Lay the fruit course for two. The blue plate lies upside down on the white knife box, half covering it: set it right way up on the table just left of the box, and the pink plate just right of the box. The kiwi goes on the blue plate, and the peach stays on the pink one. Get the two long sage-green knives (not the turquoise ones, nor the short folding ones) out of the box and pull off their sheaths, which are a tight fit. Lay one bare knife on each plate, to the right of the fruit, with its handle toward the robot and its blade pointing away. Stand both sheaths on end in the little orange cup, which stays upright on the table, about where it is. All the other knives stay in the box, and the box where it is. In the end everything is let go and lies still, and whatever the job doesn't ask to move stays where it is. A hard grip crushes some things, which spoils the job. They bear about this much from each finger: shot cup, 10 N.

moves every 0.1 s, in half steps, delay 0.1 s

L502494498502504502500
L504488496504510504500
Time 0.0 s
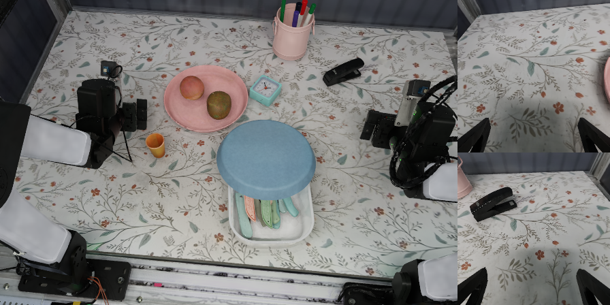C560 R589659368514547587599501484094 L434664381492552585599512502095

L509472489511522509494
L515450484518532514494
L516430484526540517492
L519420488530546519495
L523424486530550521492
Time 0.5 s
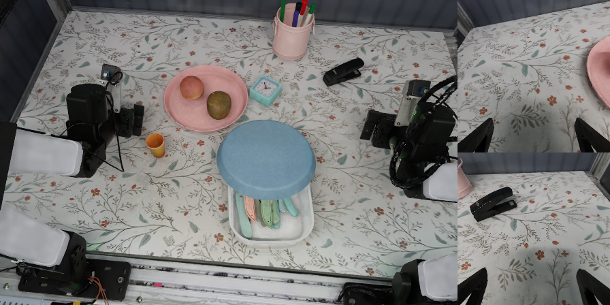C560 R589659368514547587599501484094 L436658377504547588597519486085

L526428483528552521494
L530430479528554521492
L532430477528554523494
L535442472525554524492
L539454468523554524494
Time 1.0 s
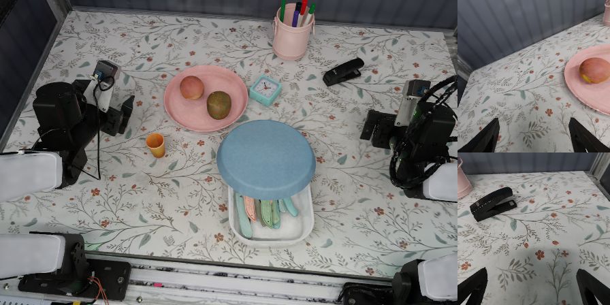C560 R589659368514547587599501484094 L439644375525532591586535464073

L543468464523554524493
L546476459525554524495
L552486455526554521500
L556488454528554521500
L560490454534552521500
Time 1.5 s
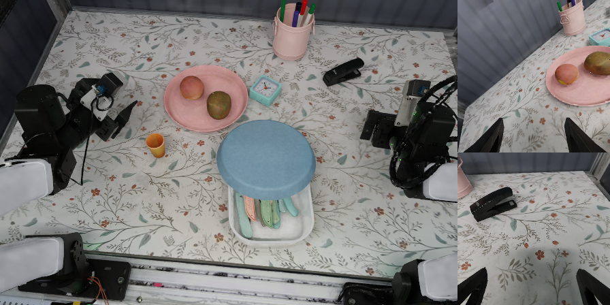C560 R589659368514547587599501484094 L446641368549526584567550445066

L562492454538550520500
L563500451540550520495
L568506453540550520495
L571504451542550520495
L571500451546550519500
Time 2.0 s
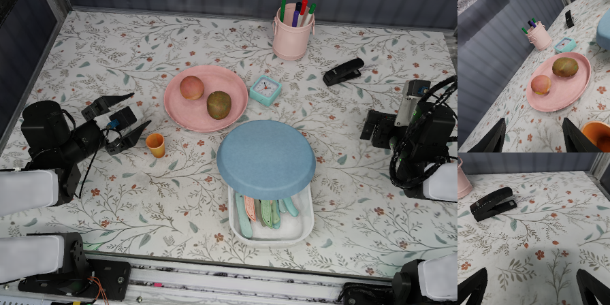C560 R589659368514547587599501484094 L456645359569519570544566439061

L567500449548548519500
L565500449548548519500
L567502449546548517500
L565502449546548517500
L565508447544546518495
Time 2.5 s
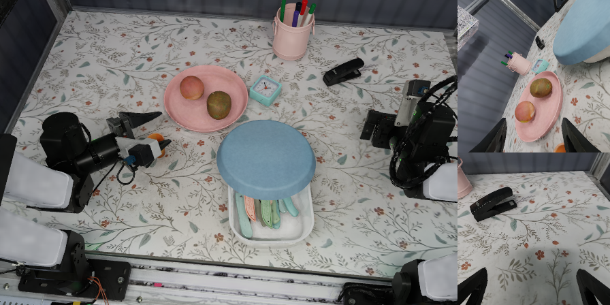C560 R589659368514547587599501484094 L469649351585514551519582446060

L563510445544546518495
L559514446542544516495
L551516453538542514500
L541512464529534511500
L535506472527528509500
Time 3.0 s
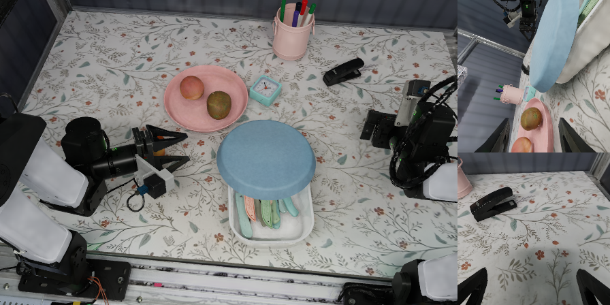C560 R589659368514547587599501484094 L479652341594515530498593463053

L532506477521524508500
L528512477515522509500
L522514480511518507500
L518514484507516507500
L517512486505514506500
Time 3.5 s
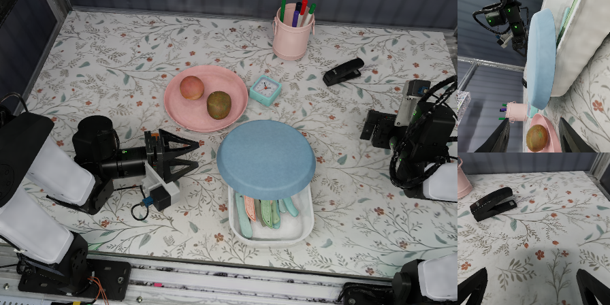C560 R589659368514547587599501484094 L484653338596516522490596475053

L517510486505514506500
L516510484504514504500
L516510484502514504500
L513508489500510502500
L509506493500508502500
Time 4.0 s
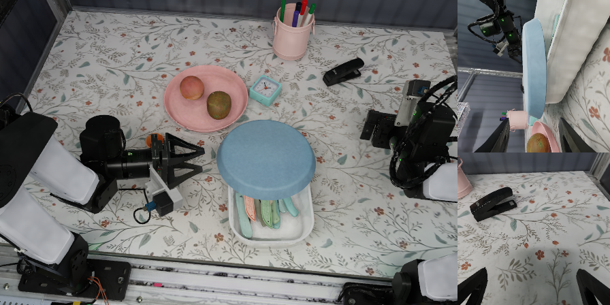C560 R589659368514547587599501484094 L486654336597517517486597480053

L505506493
L504504496
L504504496
L504502496496504500500
L504502496
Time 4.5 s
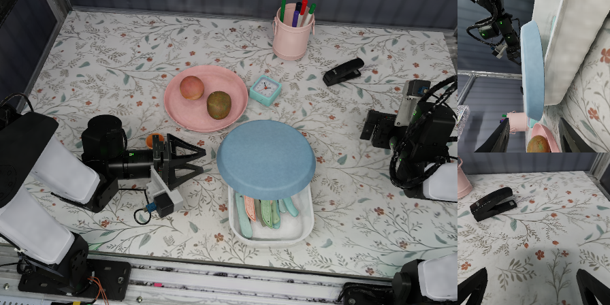C560 R589659368514547587599501484094 L486655336597518516485597481053

L504502496
hold
hold
hold
hold
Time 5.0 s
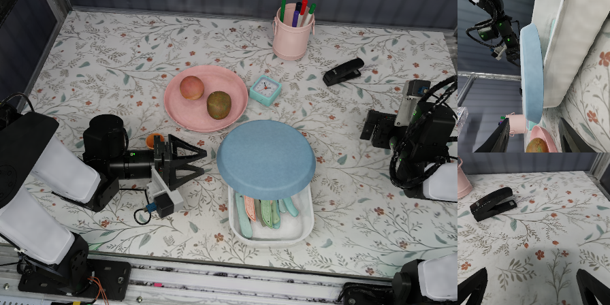C560 R589659368514547587599501484094 L487655335597518514485597480053

L512494515504490498494
L521486528510482495494
L539492528510482495494
L547496529508482495500
L547498523506488497500
L540500518504492498500
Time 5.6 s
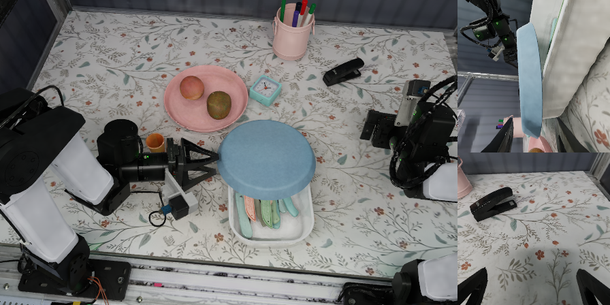C560 R589659368514547587599501484094 L495657336597519516485597480045

L520494514504494498500
L505496510504494498500
L497492510504494498494
L497492508504494498494
L495494509502494498488
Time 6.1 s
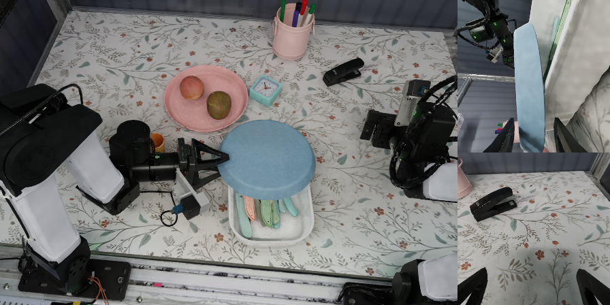C560 R589659368514547587599501484094 L498658336597518515485597481040

L495494509502494498488
L495494509502494498488
L495496507502494500488
L494498505500496500488
L496500502500498500488
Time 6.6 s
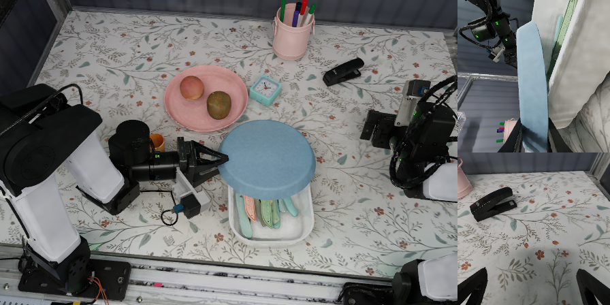C560 R589659368514547587599501484094 L498657337597517516486597481025

R496496498500496498500 L496492500502498498494
R494494497501494494500 L496484500502498498494
R483486494503486486494 L492464503499496492494
R475478488504478479494 L490444505499496486504
R467468487506472475492 L485434512488494485500
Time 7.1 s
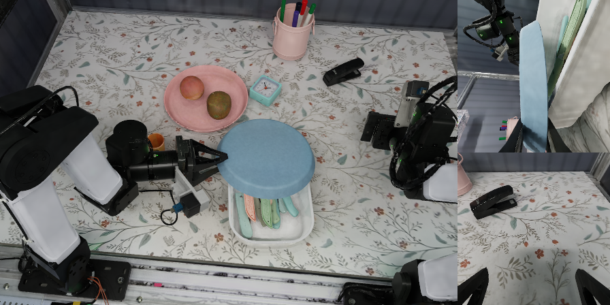C560 R589659367513546588599497487089 L497653337597514519490598481023

R459466488505466471495 L480434518478492486504
R456472486503464470492 L474434525467490487500
R456478482501464468494 L473440529455490489500
R456480480501464468492 L473446533447492489500
R454480481501462468495 L475450535443492490500
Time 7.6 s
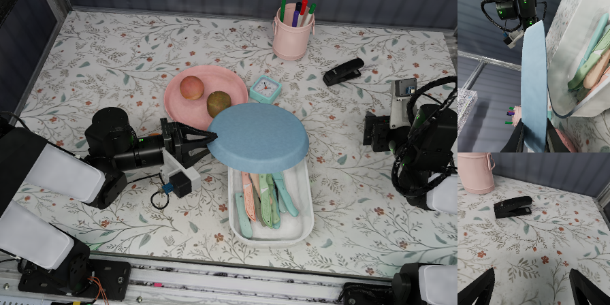C560 R583652365504541591598480505077 L492640343596509527501594465022

R454480483501462468492 L475452533441492490500
R454482481501462468494 L475452531439492490500
R454484481499462468492 L475450531438492488500
R454482481501462468495 L473448529440492488500
R454482479501462468492 L476452525440492488500
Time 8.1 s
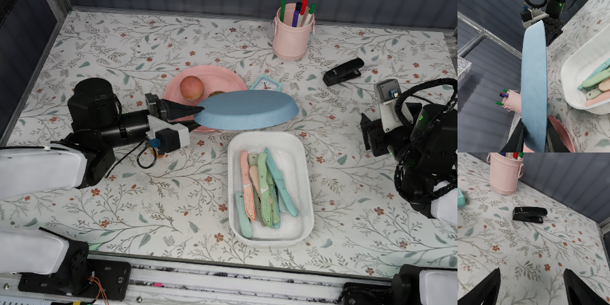C560 R576647363493539592590462523065 L486632351594513533512576436022

R452480481503464468494 L478452520441492490500
R444478480505464467492 L481454514443494490500
R440478480507466467495 L481456510443494490500
R434480479509470467494 L484460504443492490500
R431482477511474467500 L486462499443492490500
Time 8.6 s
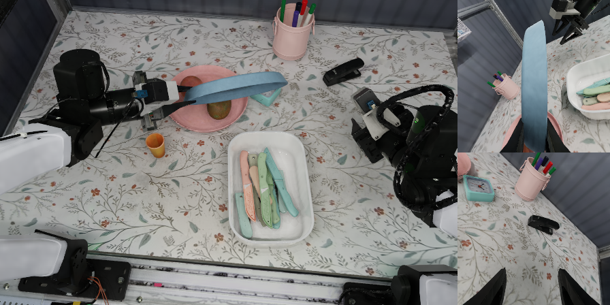C560 R565643359480538590574446540054 L481626356591521536522549415022

R427488473514478464495 L489464495445492490500
R429494471516484464500 L489466495445492490500
R431500469518488464500 L491468495447492491500
R433494475523494466500 L491466493451492491500
R458486486521500474500 L493468493463494494500
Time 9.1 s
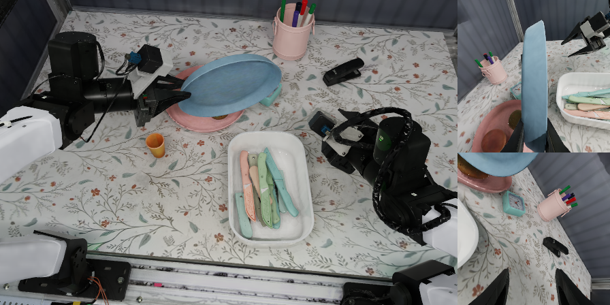C560 R547643351470536588552429547050 L480623357589530534530516406022

R459484490524502475495 L493470493465492493500
R455486489524502475495 L493468495463492494500
R459490488520502478500 L494466497471494493500
R452488485522500478500 L492464499469492493500
R450484487526500477500 L492468497463492492500
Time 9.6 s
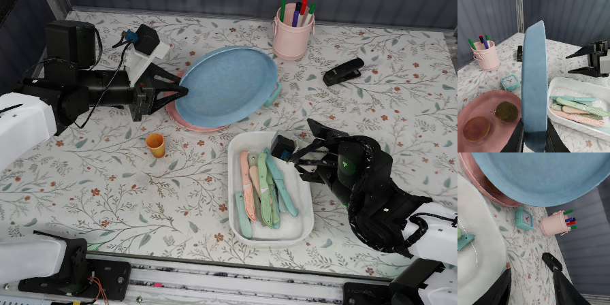C560 R535643347470531590538417542046 L479621356588535532536493407022

R459484490522502482500 L494472497469494493500
R450482487524500479494 L494472499467494493500
R446474487526500481494 L494474497463494492500
R451474491524500483500 L496472496469496493500
R443468492525498485500 L495470494467494491500
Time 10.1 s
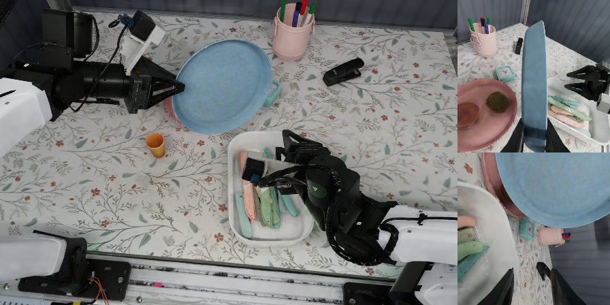C560 R522646341467528590519409536040 L477620357587541529542471414022

R441460494527500487500 L497470492465496491500
R441462492525498489500 L497470494469496491500
R449466493523498490494 L497470494471496493500
R462468498519500492494 L499472492475498492500
R462470498517500492500 L499472492479500492500
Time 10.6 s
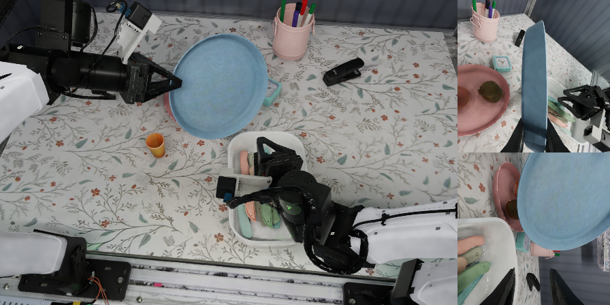C560 R512644339466522591508404526035 L476619357585545525547454424022

R464472498516500494500 L499472494483500492500
R470476497514502495500 L499472494487502491500
R478478498512502497500 L501470494491502491500
R480480500510502499500 L503468494493502491500
R480480500508502499500 L503468494493504491500
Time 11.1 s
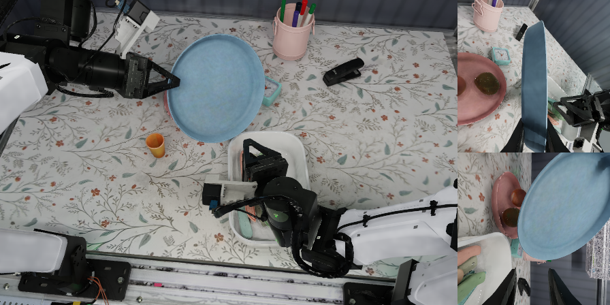C560 R507643337465518592502402520035 L475619356585548523549446431022

R476482500508500499500 L504466496495504490500
R476482498508500499500 L504466496495504490500
R484486500506502499500 L503468494499506490500
R488486501 L505470493501506490500
R492486503504502504500 L506470495503506492500
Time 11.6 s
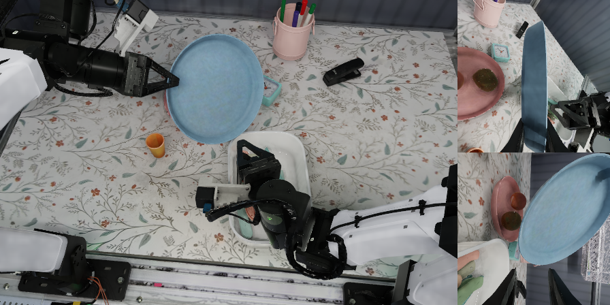C560 R505642337464517592499402518035 L475618356585549522550443435022

R492486503 L506470495503506492500
R492488503 L506472495503506492500
R492488503 L504482496503504494500
R494490503 L502492496
R496490502
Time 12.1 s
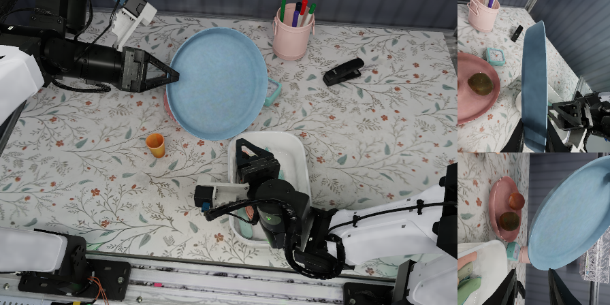C560 R504641337465516592500401517035 L476615356587545521546442433022

R498496500
hold
hold
hold
hold
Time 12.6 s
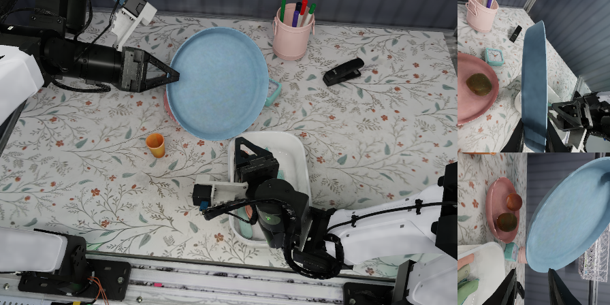C560 R504640337465515592501401516035 L476614356587544521546442433022

hold
R487502507497496508500
R473504513496494517500
R465512530494492517495
R464516540493492515495
R477512547495496511500
R484508542497498506500
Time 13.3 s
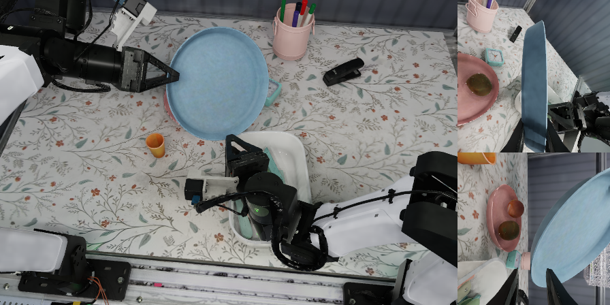C560 R499643343463515592504402518031 L476614356587544521546442433022

R490504525497498506500
R495504513
R500504504
R500504502
R502504502
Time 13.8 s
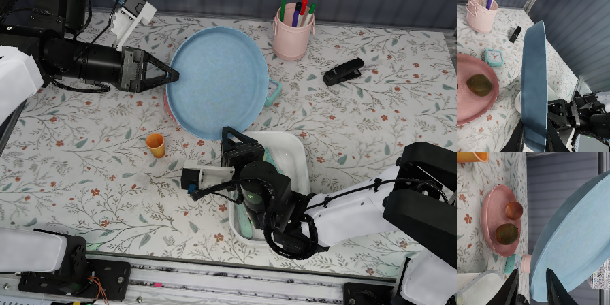C560 R497643345463515592505402518031 L476614356587544521546442432022

R502504502
R502504502498500502469
R504504500498500502469
R504504498498500502489
R504504498498500500492
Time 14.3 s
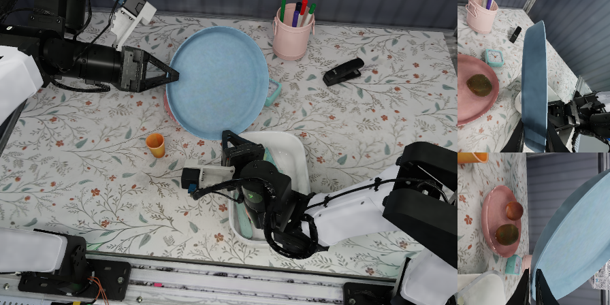C560 R497643345463515591507402519009 L476614356587544521545442432022

R504504498500500500492 L500504502498500500531
R504504498500500500492 L500504500498500500531
R504504498 L484496498498500500519
R504504496500500498494 L467488493
R499504490498500496494 L453474491496498504500
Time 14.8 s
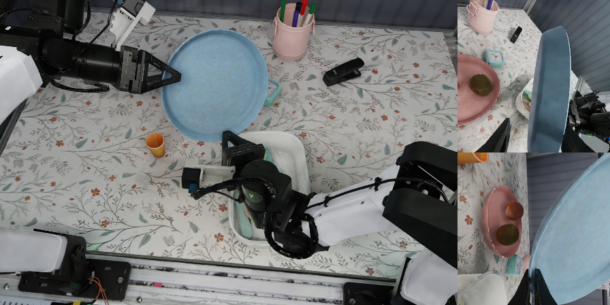C560 R498644345462516591507402520007 L473615356587545522547442433052

R496504482495498494494 L449458489499498506500
R492510463489496487494 L474460505498490518509
R486514441482492482494 L503478514491486527509
R480512424477490476494 L527504525485480534512
R480512418473490473494 L534522537482474536508
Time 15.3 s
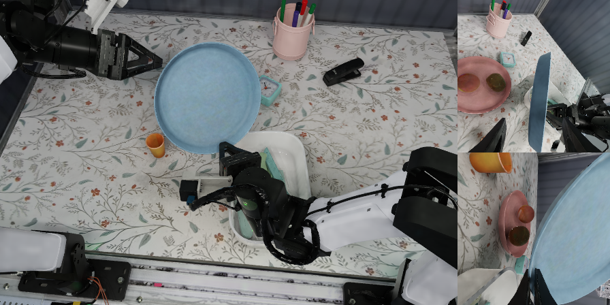C560 R495648337458526587497404528007 L469606358580552529556450434064

R488512437477496474494 L522532538483472532500
R492516437477498472494 L520544542485468532505
R495520432477498468494 L523548546491464533505
R496514440479498472494 L522540542495468529500
R496508438479496472494 L523550546499466528500
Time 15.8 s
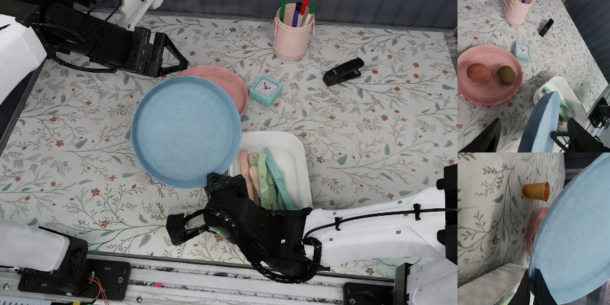C560 R489652323457547578479412542007 L476614362564570533573458447072

R500508438479496472494 L521562548501464528500
R498504440479496474494 L523564544501466526500
R498506442479494474494 L524582540499466526505
R503514449479494474494 L520588540501466526505
R503522451477492470494 L524594538503466526500
